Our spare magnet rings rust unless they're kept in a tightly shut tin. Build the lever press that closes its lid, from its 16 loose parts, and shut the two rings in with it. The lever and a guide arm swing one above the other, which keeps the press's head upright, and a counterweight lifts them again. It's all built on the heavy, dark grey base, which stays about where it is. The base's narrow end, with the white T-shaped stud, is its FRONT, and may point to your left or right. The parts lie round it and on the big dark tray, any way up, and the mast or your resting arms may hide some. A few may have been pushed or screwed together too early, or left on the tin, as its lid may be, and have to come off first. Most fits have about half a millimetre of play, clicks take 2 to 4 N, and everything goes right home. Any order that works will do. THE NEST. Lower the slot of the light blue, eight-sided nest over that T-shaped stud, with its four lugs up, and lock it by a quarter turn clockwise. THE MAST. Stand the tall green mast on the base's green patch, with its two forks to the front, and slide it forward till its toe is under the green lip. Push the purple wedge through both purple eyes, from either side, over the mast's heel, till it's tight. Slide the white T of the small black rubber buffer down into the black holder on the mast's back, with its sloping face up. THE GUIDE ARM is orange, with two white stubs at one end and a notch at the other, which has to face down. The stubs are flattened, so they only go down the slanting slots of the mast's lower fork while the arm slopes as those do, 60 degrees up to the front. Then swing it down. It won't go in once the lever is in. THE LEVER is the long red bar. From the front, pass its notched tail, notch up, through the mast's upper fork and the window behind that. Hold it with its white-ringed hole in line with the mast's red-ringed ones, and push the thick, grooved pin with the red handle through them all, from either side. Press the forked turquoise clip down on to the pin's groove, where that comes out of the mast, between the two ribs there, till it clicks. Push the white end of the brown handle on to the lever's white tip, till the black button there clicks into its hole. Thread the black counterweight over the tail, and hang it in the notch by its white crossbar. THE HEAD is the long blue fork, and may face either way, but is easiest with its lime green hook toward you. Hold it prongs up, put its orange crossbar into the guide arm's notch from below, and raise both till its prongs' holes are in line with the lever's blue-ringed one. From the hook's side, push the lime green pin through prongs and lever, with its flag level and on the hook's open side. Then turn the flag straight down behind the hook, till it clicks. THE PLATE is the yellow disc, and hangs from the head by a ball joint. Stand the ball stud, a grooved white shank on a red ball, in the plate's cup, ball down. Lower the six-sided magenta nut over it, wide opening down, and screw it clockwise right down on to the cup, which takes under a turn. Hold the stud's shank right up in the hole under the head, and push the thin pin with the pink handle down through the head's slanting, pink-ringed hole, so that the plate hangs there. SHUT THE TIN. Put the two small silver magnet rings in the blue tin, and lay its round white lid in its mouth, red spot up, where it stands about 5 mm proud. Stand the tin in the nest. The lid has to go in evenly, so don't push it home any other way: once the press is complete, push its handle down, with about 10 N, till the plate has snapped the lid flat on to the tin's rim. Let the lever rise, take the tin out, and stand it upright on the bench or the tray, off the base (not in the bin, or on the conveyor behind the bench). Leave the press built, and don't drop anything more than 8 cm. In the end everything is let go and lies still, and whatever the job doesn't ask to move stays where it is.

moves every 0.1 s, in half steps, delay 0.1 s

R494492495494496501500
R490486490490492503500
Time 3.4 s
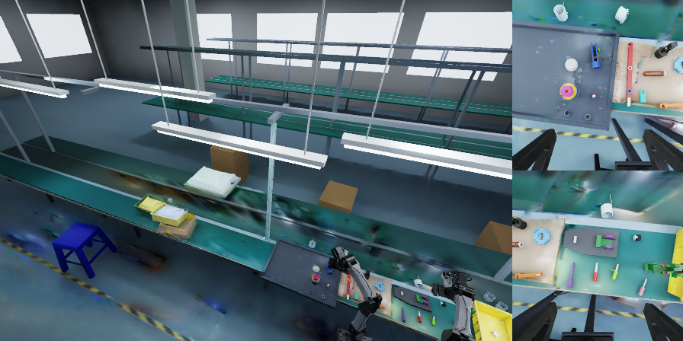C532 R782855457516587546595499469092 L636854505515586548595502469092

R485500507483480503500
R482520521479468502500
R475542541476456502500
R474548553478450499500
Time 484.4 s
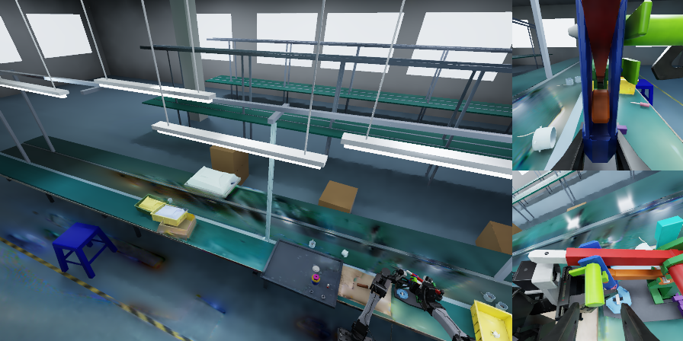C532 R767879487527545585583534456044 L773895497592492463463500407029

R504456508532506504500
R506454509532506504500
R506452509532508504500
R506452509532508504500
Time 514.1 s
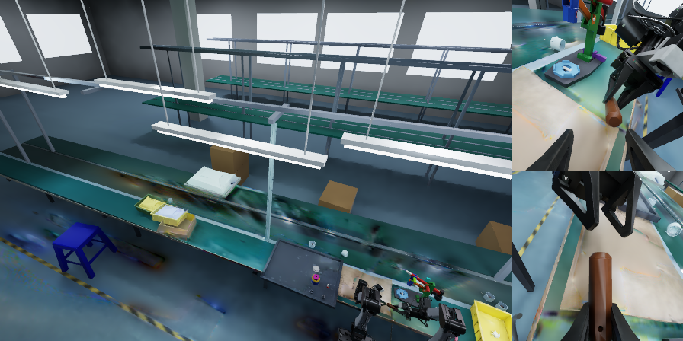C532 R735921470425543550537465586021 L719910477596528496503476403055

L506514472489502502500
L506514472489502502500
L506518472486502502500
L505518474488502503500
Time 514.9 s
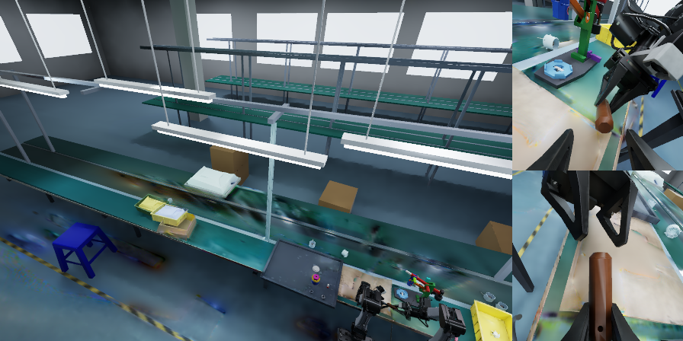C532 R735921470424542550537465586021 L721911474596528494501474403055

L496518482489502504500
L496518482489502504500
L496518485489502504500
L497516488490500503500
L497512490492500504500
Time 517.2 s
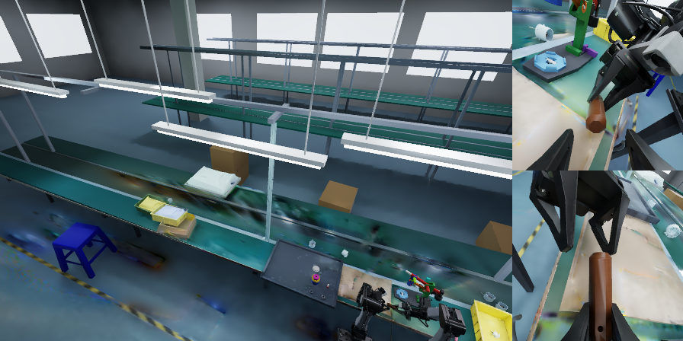C532 R735921470424542550537465586021 L723913471595530491501468405055

L517504510
L520502510507498498500
L519502511507498498500
L520500513507498498500
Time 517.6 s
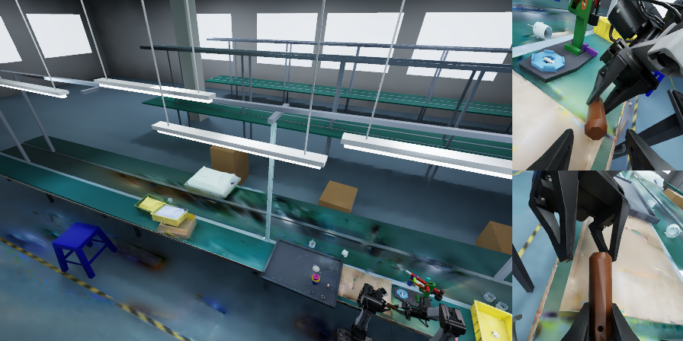C532 R735921470424542550537465586021 L725914470595531491501468405055

L520498513507496498500
L523498512507496498500
L525498513508496496500
L524500515507498498500
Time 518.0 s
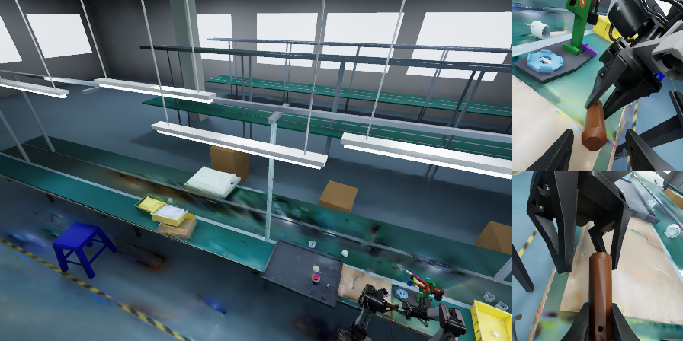C532 R735921470424542550537465586021 L727915470595531490501468405055

L522500514505498496500
L518494516508498496500
L515492516508498496500
L513490517508496496500
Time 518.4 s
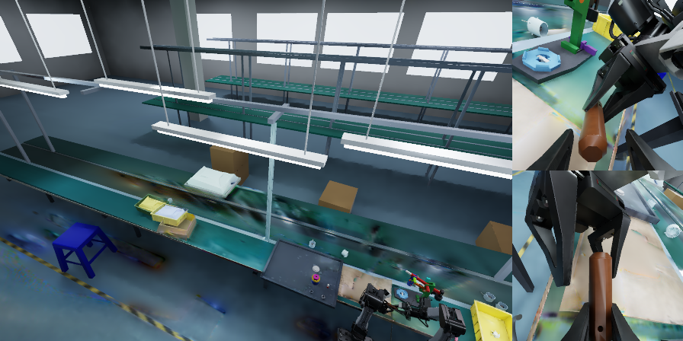C532 R735921470424542550537465586021 L729917469594531490501467406055

L513490517508498496500
L511490516508498496500
L511492516508498496500
L508494513507498498500
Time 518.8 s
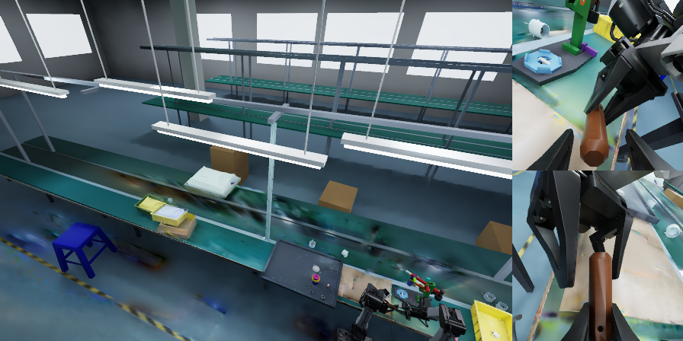C532 R735921470424542550537465586021 L729916470595531491501468405055

L504496508
L502498504
hold
hold
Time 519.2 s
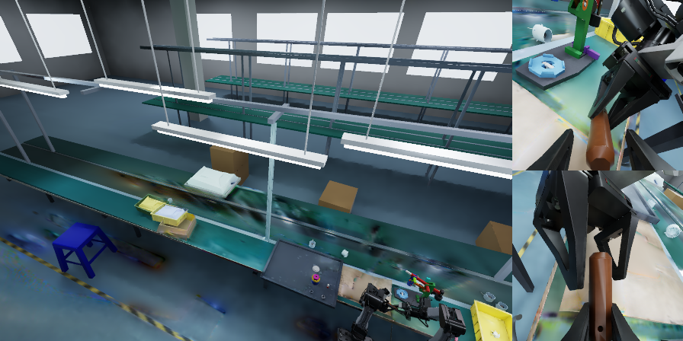C532 R735921470424542550537465586021 L730915471595530492502470405055

hold
hold
L500500500500500500460
L500500500500500500460
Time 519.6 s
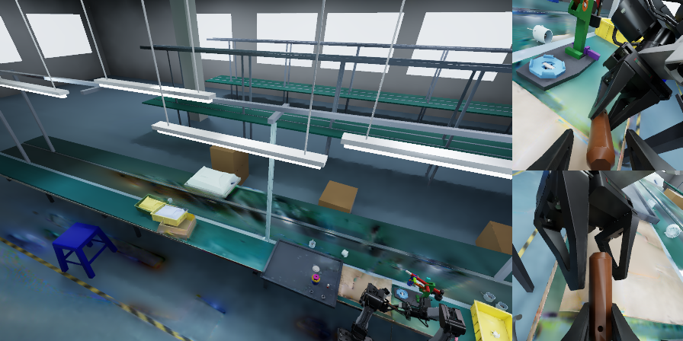C532 R735921470424542550537465586021 L730915471595530492502470405046

L500500500500500500464
L500500500500500500479
L500500500500500500480
L500500500500500500480
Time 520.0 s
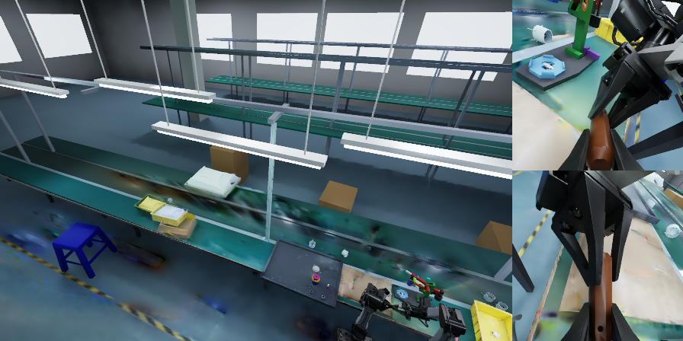C532 R735921470424542550537465586021 L730915471595530492502470405021

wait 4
R502500501500500500533
R500500500500500500533
R500500500500500500526
hold
hold
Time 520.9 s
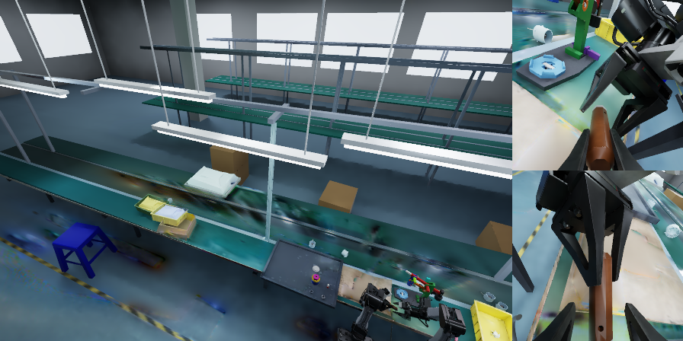C532 R735921470425542550537465586053 L730915471595530492502470405021

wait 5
R502498497
R505498494
R506496492
R509494492
R508494489
R507494488
R507492488
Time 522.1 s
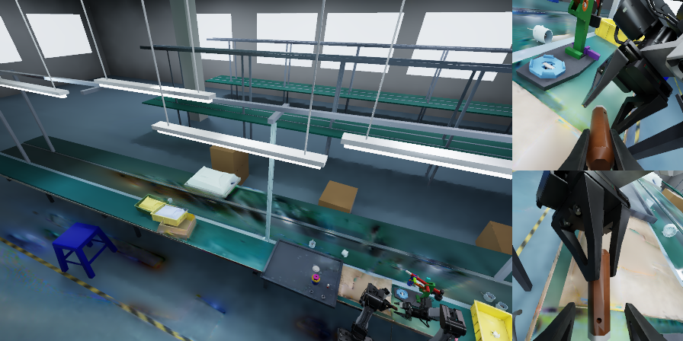C532 R737920470425543551537463585053 L730915471595530492502470405021

R508490489
R508486489498498503500
R506486489496496505500
R505486486498496506500
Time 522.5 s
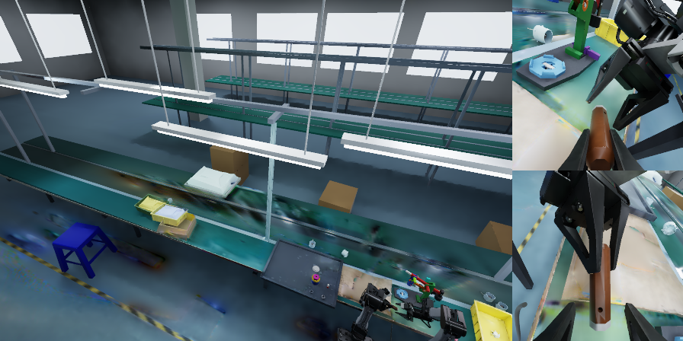C532 R739920469426544551538464585053 L730915471595530492502470405021

R506486485498496506500
R506486482498496506500
R506484485498496506500
R506482485498496506500
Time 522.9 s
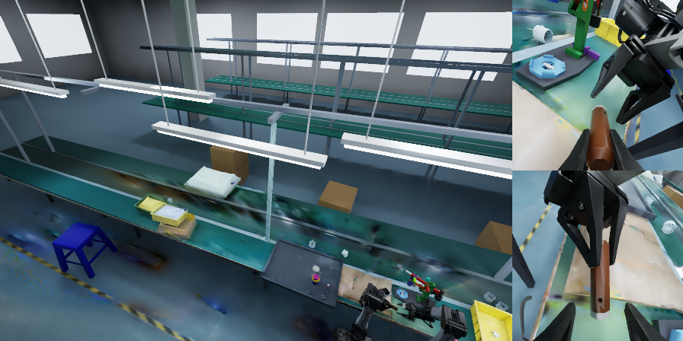C532 R741919468426544551537464586053 L730915471595530493502470405021

R507482483498496506500
R509480482498498506500
R508480479499498504500
R504482471491504506500
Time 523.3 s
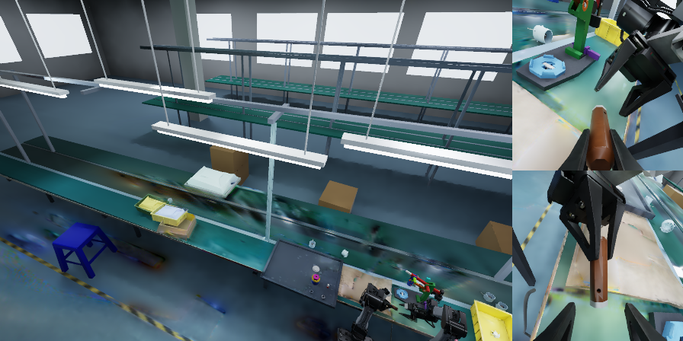C532 R743918466427545551537464585053 L730915471595530493502470405021

R500486463484510508500
R494494458476516512500 L496494505497500500490
R485508449465520517500 L494488511493502502490
R480520446459520519500 L495474521492502504490
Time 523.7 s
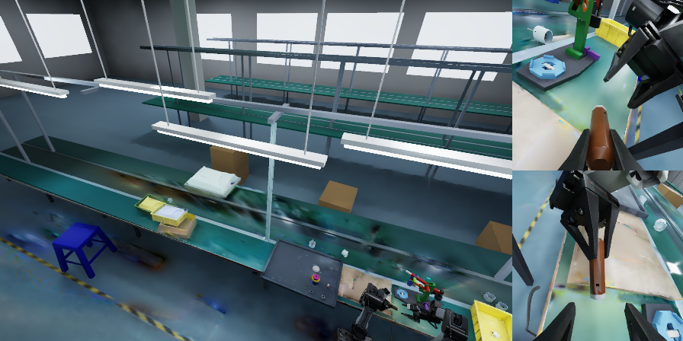C532 R745914464429545554542464584053 L731915472595530492502470405021

R484522448459520519500 L493462522489502504490
R490518460467516515500 L492444531490502503490
R491516468473510513500 L493434537490504500490
R492514477480506510500 L493448527489504502490
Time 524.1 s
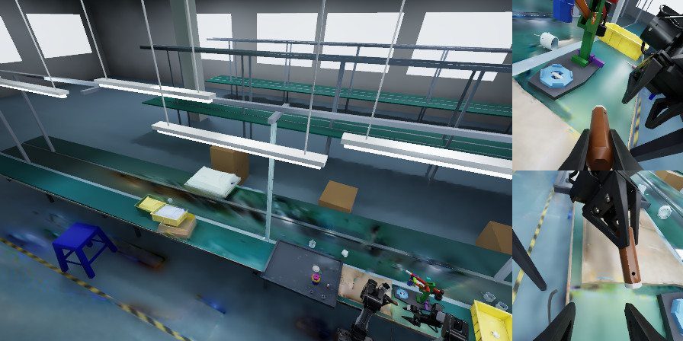C532 R744915459431547555550476583053 L732908478595531493503468405021

R491516478481504509500 L494450525486504502490
R491514478484504508500 L495448524483504503490
R491514478484502508500 L497444528484504501490
R493512482486502505500 L498436533484504501490
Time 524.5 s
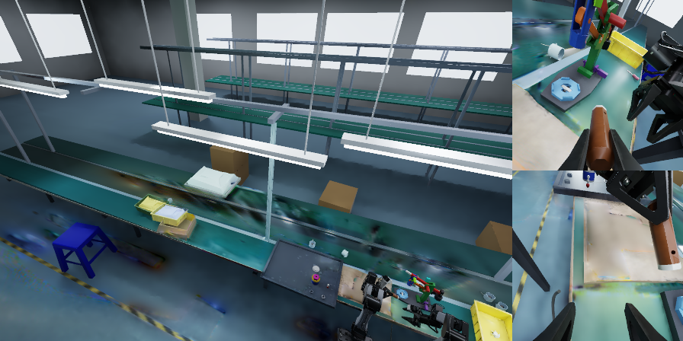C532 R743916458431547554552480583053 L734900486595530492503465406021

R496508489490500503500 L498438533482504501490
R498506493493500502500 L496446532480504503490
R498504496 L495452534478504503490
L493460532472504504490
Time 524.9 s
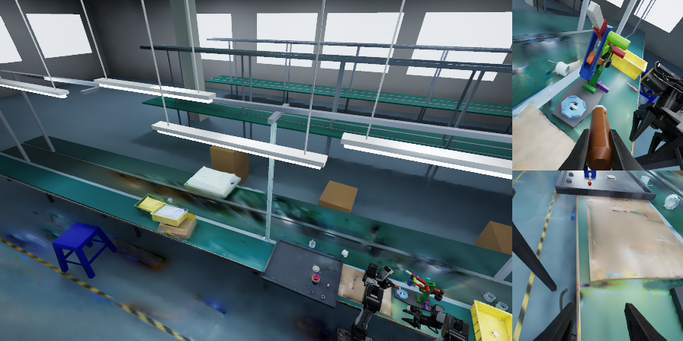C532 R743917456430549553552485584053 L736887494596528491502463407021

L493468527472504504490
L491460528472502504490
L490454530469502505490
L489462522472502504490
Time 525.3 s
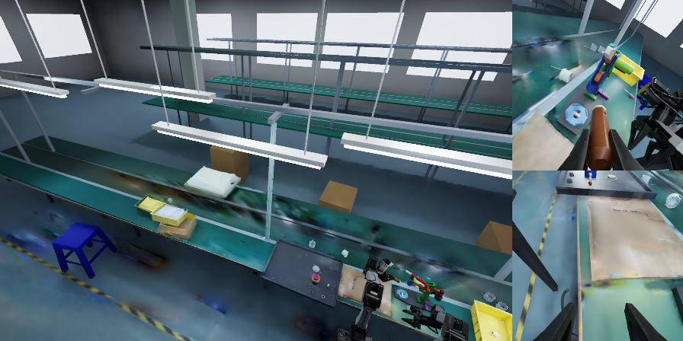C532 R743917456430549552552486584053 L738878502595528489502458409021

L486460522469502505490
L486458522466504505490
L487468518470502503490
L486464512470502503490
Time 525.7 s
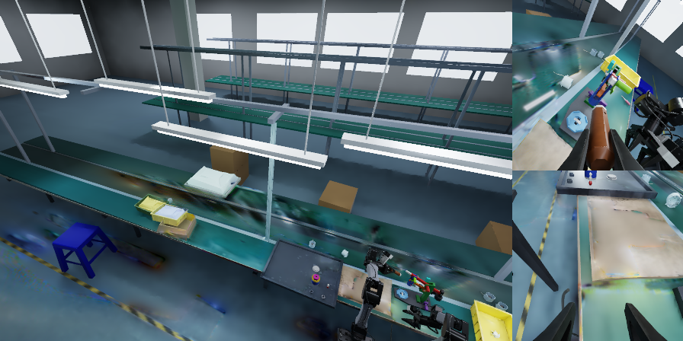C532 R743917456430549552553486584053 L739869509595528488503452412021

L485468504470502503490
L488470506474502501490
L492474501476502502490
L495480496474502501490
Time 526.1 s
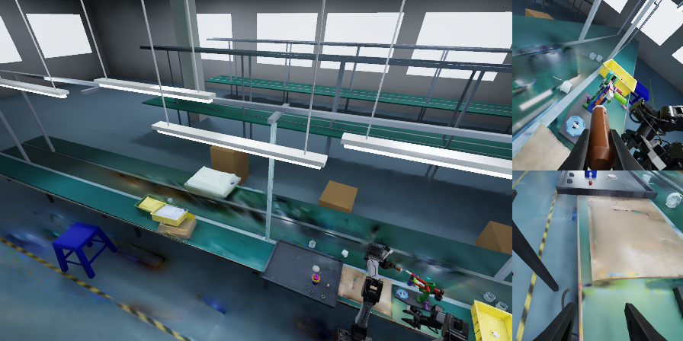C532 R743917456430549552553486584053 L739862512595527487503449414021

L500480497477502501490
L499484494477504501490
L503490490480504500490
L505498486480504500490
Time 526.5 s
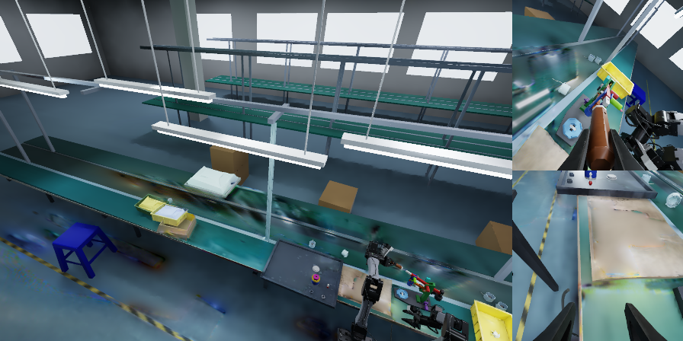C532 R743917456430549552553486584053 L740857514595527486503446416021

L507502483479502502490
L506502485482502501490
L510504483484504501490
L510506483487504500490
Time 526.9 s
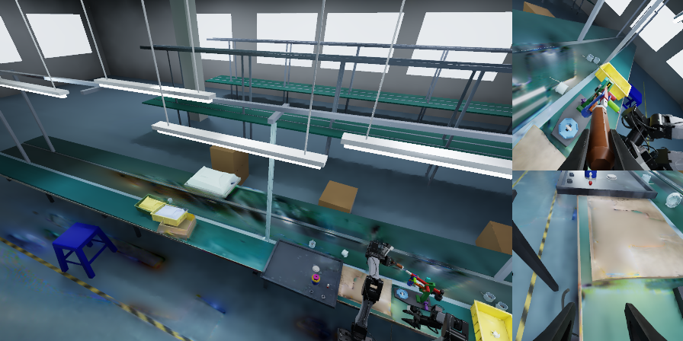C532 R743917456430549552553486584053 L741857513595527485504442419021

L506506485490502500490
L503506490493502500490
L499506492493502500490
L497508490493502500490
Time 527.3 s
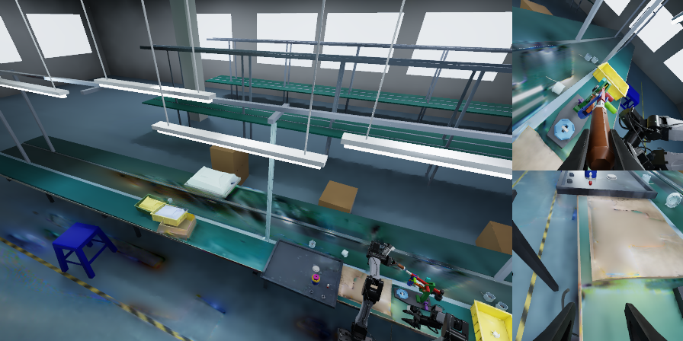C532 R743917456430549552553486584053 L742856512595526484503440420021

L497508490493502500490
L497510490493502500490
L497508490494502501490
L498502493
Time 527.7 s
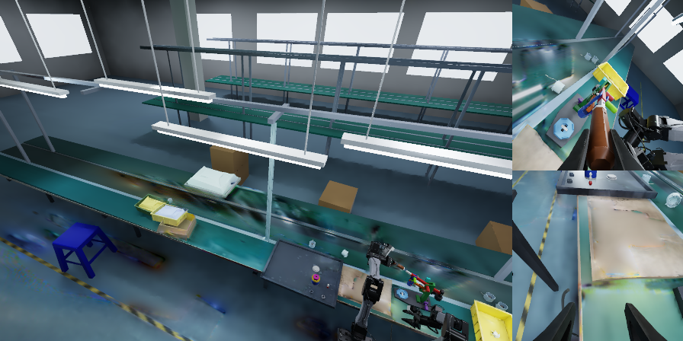C532 R743917456430549552553486584053 L742858512595527484504439421021

L498496493
L498496493
L499496494
L498498496
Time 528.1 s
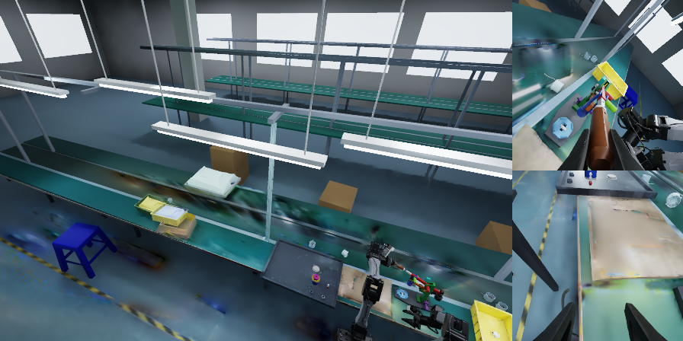C532 R743917456430549552553486584053 L742858512595526483503438422021

L498498496
L498498496
hold
hold
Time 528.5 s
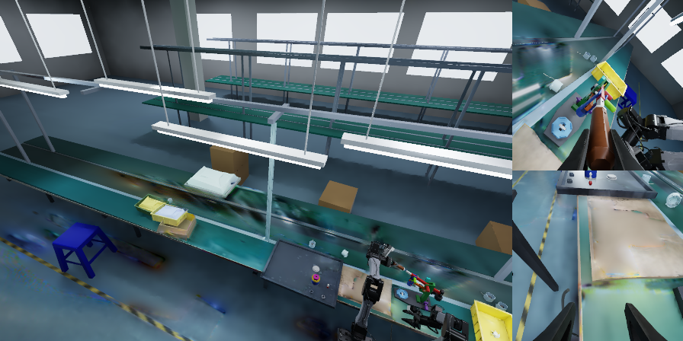C532 R743917456430549552553486584053 L742858511595526483503437422021

hold
L500496500
L500496500
L500496500
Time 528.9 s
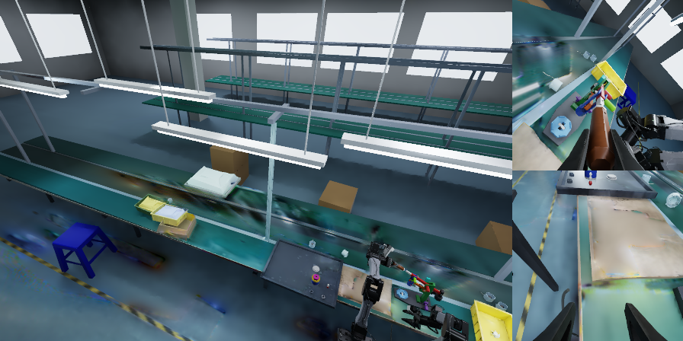C532 R743917456430549552553486584053 L742858511595526483503437423021

L500496500
L503498500
L504502501500502500490
L507502500
L510502500
L512502501
L512502501
L512504504500502500490
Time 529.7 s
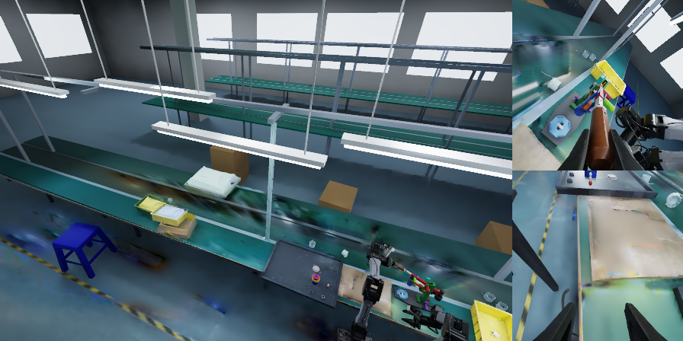C532 R743917456430549552553486584053 L743858510595526482503436423021

L512504504
L512506507
L512506507
L514508508500502500490
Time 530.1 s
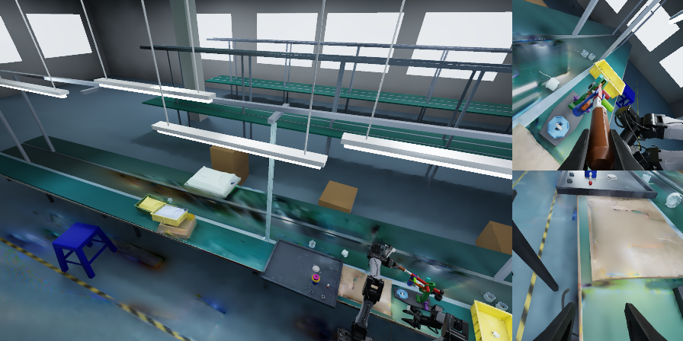C532 R743917456430549552553486584053 L744858510594526481502436423021

L513508510
L514510511
L514512511
L516512512499502502490
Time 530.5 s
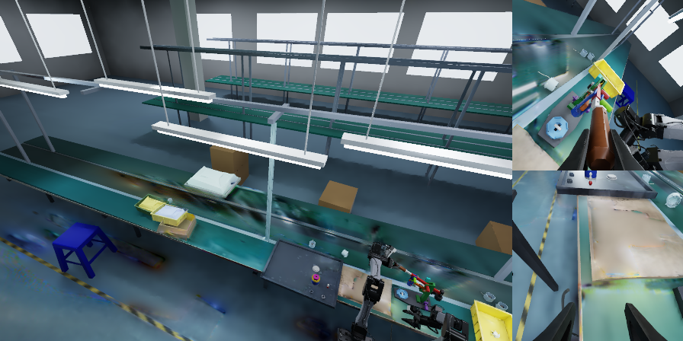C532 R743917456430549552553486584053 L744858509594526480501437423021

L516514512
L515514513
L510520513
L509520514
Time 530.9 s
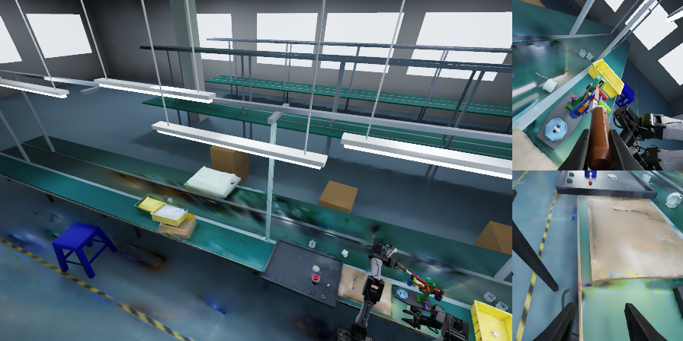C532 R743917456430549552553486584053 L745857508594526479500437422021

L509520514
L509520514
L508518513
L506510509
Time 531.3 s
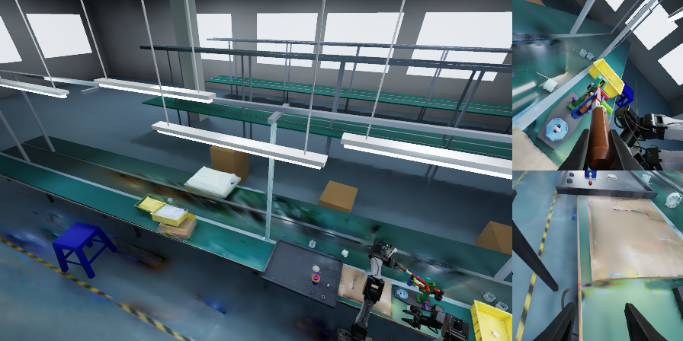C532 R743917456430549552553486584053 L746859509594527479501436423021

L502502504
hold
hold
hold
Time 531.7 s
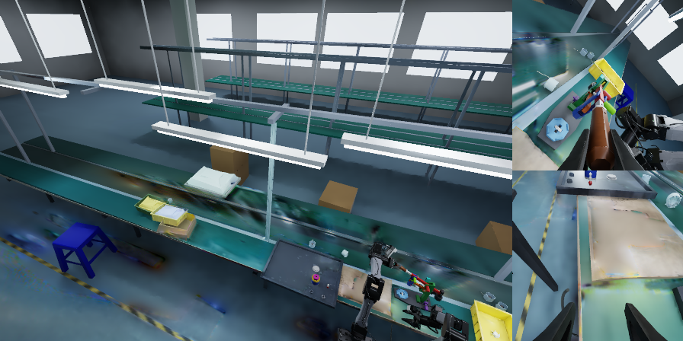C532 R743917456430549552552486584053 L747860510594527479501436423021

L502498501
L503500500503500500490
L504500501
L504500501
L504500501
L503502502
L503502502
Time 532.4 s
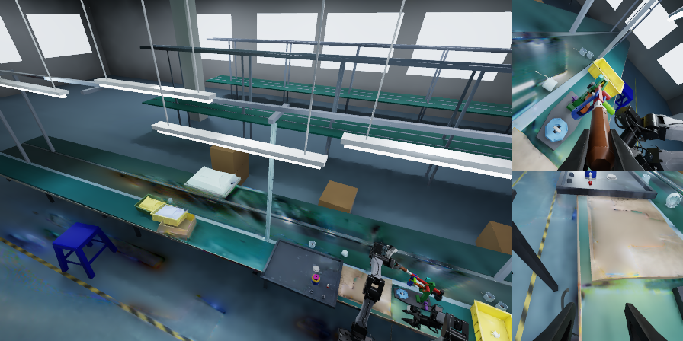C532 R743917456430549552552486584053 L747860509594527478500436423021

L503502502501498498490
L505504504
L506504502
L506506502
L506508502
L507512500
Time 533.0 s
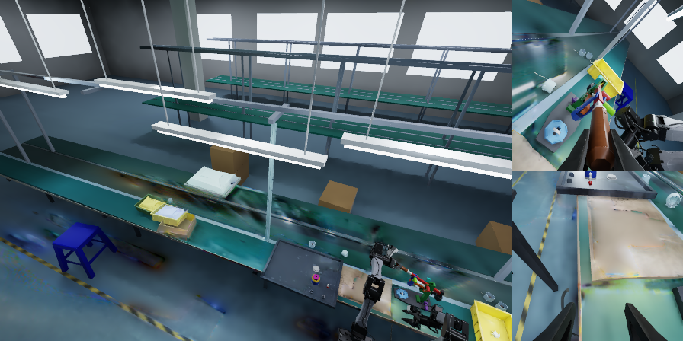C532 R743917456430549552552486584053 L748859509594526478499436423021

L510512500
L512514497
L512514494
L511514496
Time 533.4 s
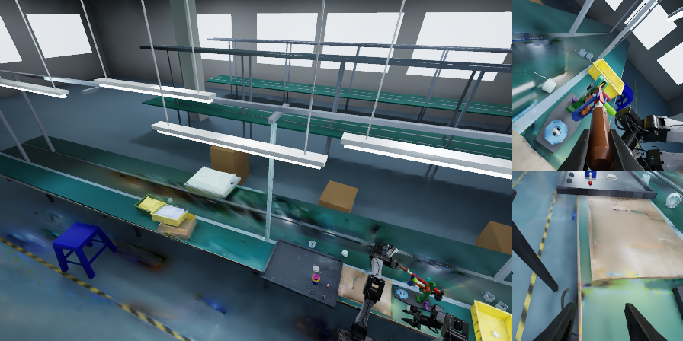C532 R743917456430549552552486584053 L749860509594526478500436423021

L508510496
L502506501
L499506502
L499506502
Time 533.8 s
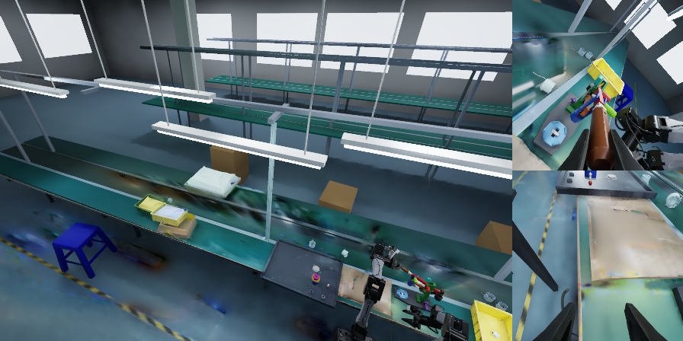C532 R743917456430549552552486584053 L750861508594526477499436423021

L499506502
hold
hold
hold
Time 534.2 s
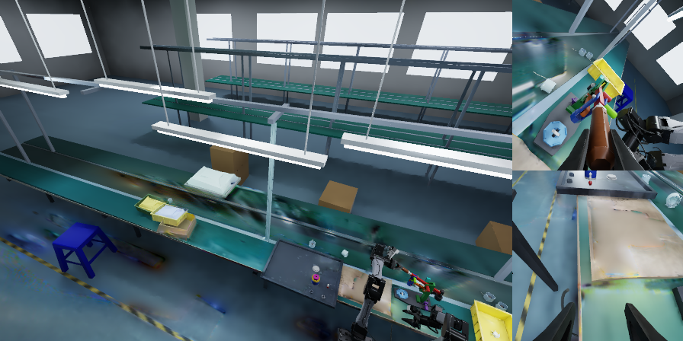C532 R743917456430549552552486584053 L750862509594526478499436423021

hold
hold
hold
hold
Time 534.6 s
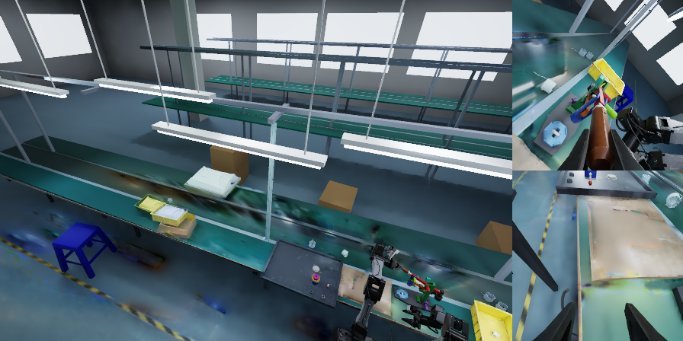C532 R743917456430549552552486584053 L750862509594526478500436423021

hold
L508516476495498504490
L516532452488498509490
L518532456491498508490
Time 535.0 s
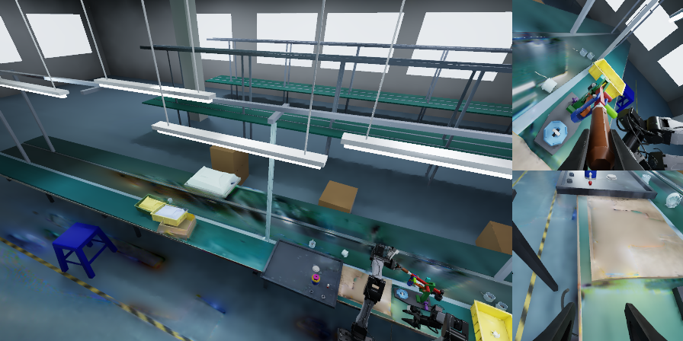C532 R743917456430549552552486584053 L750862508594526480501436423021

L522534467487506510490
L521540468477514511490
L519540477473520513490
L522538484473526513490
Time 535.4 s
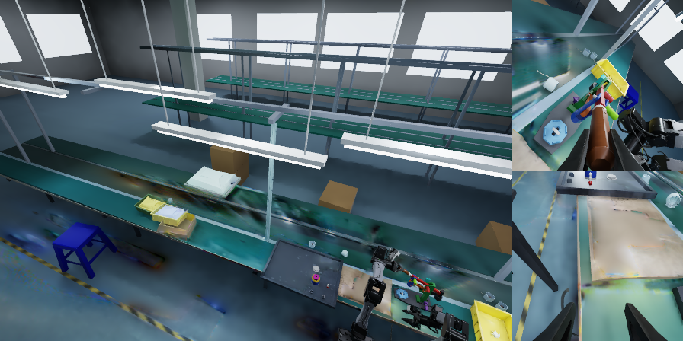C532 R743917456430549552552486584053 L750862506594529483505438422021

L524538491477530511490
L522538494482530507490
L523540489489524502490
L525538486493518500490
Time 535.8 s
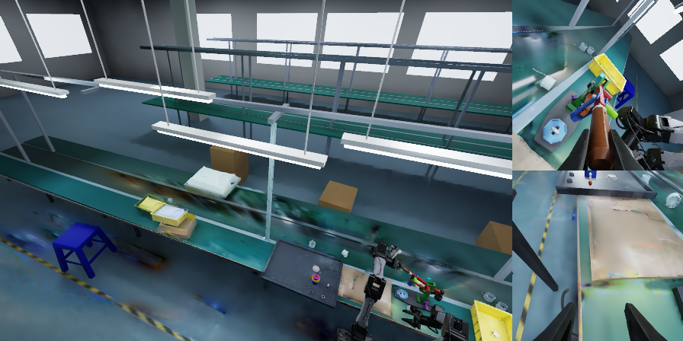C532 R743917456430549552552486584053 L753861508592531475501436423021

L521538478494510498490
L519538474494504498490
L518538469495498496490
L518534466497492498490
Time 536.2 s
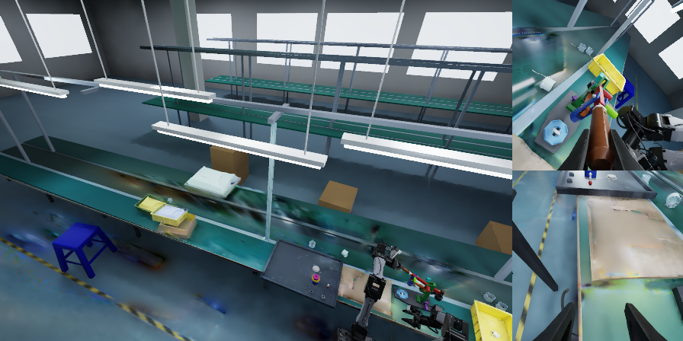C532 R743917456430549552552486584053 L752862508592529476499437422021

L514540453488490503490
L513548442480490507490
L516546455474502511490
L518544469470516513490
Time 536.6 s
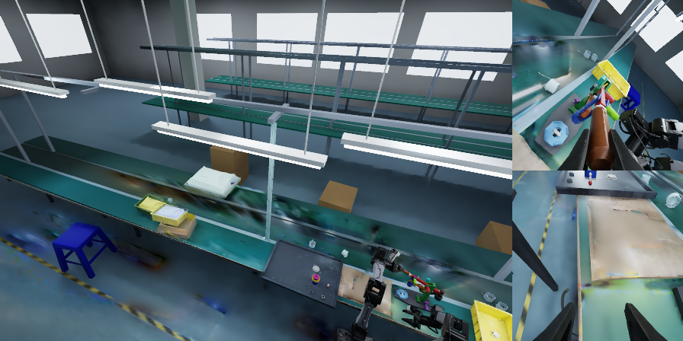C532 R743917456430549552552486584053 L750863505595527486505440420021

L524544478469526515490
L524542481468530513490
L523542482472532511490
L520542487478532509490
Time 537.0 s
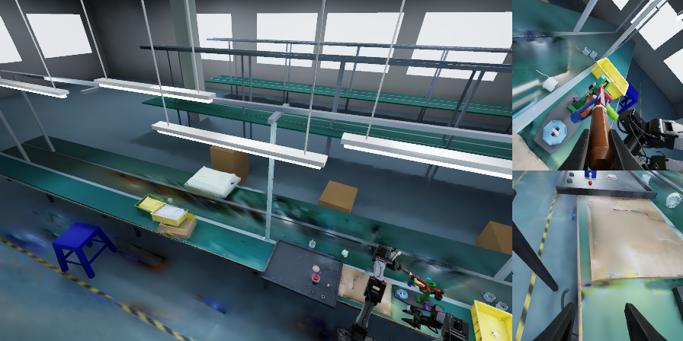C532 R743917456430549552552486584053 L752862506593530481504437423021

L522540494486528505490
L522538497493522500490
L520538483493514500490
L519538474494506498490
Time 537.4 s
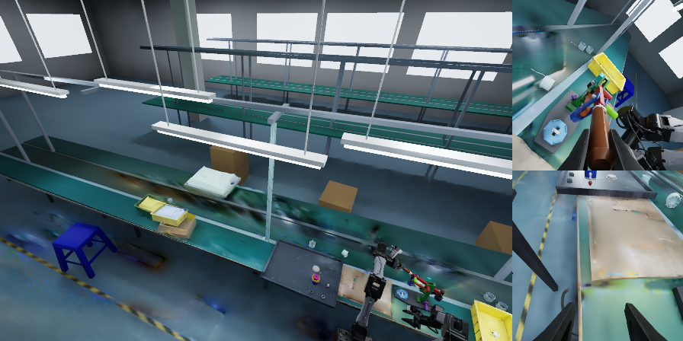C532 R743917456430549552552486584053 L753862508591531474500437423021

L517538470495500496490
L517534467497494498490
L514540453486492502490
L512546444478492506490
